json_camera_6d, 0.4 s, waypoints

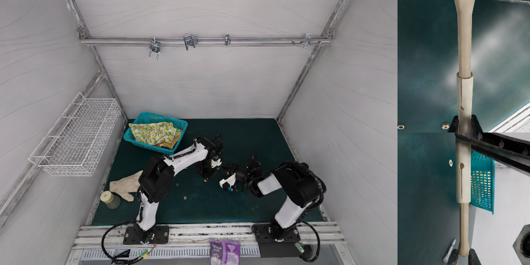R 122 194 887, -84 -18 51, -17 -80 -58, 10. L 40 237 838, 7 75 66, 68 44 -58, 11. Camera 882, 1 -65 -76
{"right": {"position": [0.122, 0.194, 0.887], "rotation": [-0.510, 0.573, -0.641, -0.173, -0.798, -0.577], "gripper": 0.010}, "left": {"position": [0.040, 0.237, 0.838], "rotation": [0.725, -0.492, 0.482, 0.685, 0.440, -0.581], "gripper": 0.011}}

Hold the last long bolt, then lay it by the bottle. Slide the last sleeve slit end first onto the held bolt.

{"right": {"position": [0.122, 0.194, 0.887], "rotation": [-0.512, 0.572, -0.640, -0.174, -0.799, -0.575], "gripper": 0.000}, "left": {"position": [0.055, 0.227, 0.849], "rotation": [0.720, -0.489, 0.492, 0.690, 0.436, -0.577], "gripper": 0.000}}
